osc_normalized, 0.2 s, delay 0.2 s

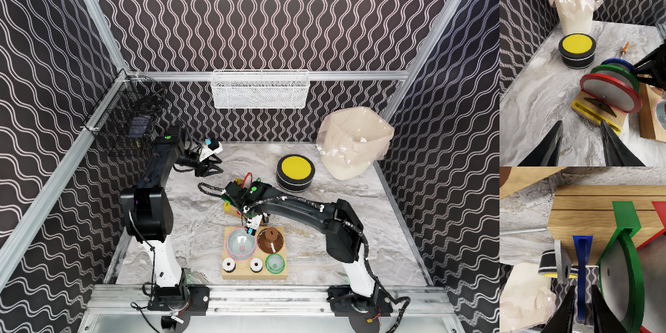R 311 18 127, 60 -23 -77, 33 94 -2, 19. L 412 184 209, 19 -79 -58, -97 -23 0, 44. Camera -130 56 870, 63 1 -77, 1 -100 -1

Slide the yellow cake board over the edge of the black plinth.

[-0.050, 0.011, 0.094, 0.000, 0.000, 0.000, 0.57, 0.000, 0.000, 0.000, 0.000, 0.000, 0.000, 0.02]
